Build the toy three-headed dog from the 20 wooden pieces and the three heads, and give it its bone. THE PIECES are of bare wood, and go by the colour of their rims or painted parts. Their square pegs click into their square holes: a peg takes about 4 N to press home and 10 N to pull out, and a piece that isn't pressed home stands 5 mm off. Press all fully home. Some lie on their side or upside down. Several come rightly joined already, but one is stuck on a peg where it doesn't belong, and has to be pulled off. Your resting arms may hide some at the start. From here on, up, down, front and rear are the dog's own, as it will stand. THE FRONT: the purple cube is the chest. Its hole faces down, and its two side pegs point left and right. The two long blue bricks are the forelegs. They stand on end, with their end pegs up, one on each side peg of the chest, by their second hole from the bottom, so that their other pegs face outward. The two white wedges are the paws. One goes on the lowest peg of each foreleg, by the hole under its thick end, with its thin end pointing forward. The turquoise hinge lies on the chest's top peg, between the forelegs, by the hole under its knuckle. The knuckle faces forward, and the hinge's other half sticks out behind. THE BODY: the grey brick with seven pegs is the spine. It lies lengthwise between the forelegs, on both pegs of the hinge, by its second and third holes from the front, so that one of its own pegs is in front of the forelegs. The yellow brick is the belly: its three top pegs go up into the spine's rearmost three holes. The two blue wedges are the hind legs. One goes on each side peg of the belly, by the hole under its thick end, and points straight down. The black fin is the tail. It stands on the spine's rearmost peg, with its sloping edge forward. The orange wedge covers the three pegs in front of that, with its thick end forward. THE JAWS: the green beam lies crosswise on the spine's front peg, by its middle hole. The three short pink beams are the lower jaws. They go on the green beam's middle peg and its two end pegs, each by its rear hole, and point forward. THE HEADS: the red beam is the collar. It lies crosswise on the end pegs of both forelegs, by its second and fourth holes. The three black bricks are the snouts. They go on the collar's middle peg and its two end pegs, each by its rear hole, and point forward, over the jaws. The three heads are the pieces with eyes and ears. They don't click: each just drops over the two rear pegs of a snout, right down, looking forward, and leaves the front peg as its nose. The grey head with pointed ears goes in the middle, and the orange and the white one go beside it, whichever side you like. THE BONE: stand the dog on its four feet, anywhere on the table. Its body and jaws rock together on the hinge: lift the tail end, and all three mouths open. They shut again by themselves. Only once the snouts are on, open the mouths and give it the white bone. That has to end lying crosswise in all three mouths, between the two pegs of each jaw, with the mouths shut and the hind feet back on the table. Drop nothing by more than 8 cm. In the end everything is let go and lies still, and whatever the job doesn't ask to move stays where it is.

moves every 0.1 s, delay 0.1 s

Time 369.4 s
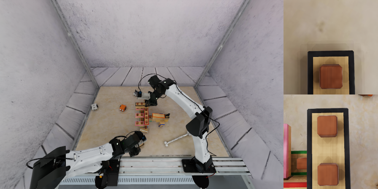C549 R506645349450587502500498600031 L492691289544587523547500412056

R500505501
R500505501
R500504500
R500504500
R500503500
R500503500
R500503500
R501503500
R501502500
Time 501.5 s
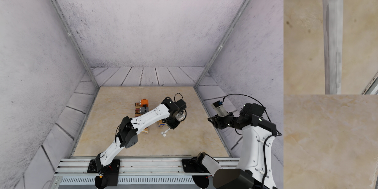C549 R614639319493580560594484531056 L550661311527596490557475422009

R475510506499485503500 L492442511495493484491
R472512506499483504500 L489436515496491482491
R469513507499482505500 L487433515496490482491
R468512507500481506500 L486431514496490481491
R474509505500485505500 L490441509497492484491
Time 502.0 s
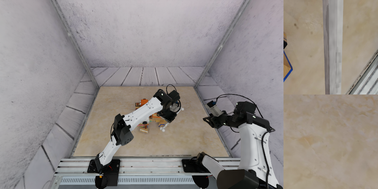C549 R606642321483581556587486547056 L546649317540591487561464429009

R474509504500485505500 L487443508496492485491
R472509505500484505500 L484443508496491485491
R468511505500482506500 L480439511496490484491
R474510504500485506500 L482444508497491485491
R474509504501485506500 L480442506498492485491
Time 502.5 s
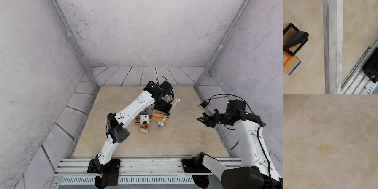C549 R598645324471581551578489562056 L541636324551585488564453439009

R473508505501484506500 L477442503498492484491
R468510506501482506500 L473440503497491484491
R474508505501485505500 L477447503498492485491
R474507505501485505500 L475450501498492486491
R474507505501485505500 L473453498498493485491
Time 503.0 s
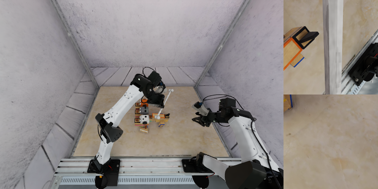C549 R590648325459580544567493574056 L532623329562578493565444448009

R470508506501483506500 L469451498498492485491
R475506505502486505500 L474454500500493486491
R473506505502484506500 L472458501500493484491
R471507505502482506500 L468466500499493484491
R468508506501481507500 L464470501498492483491
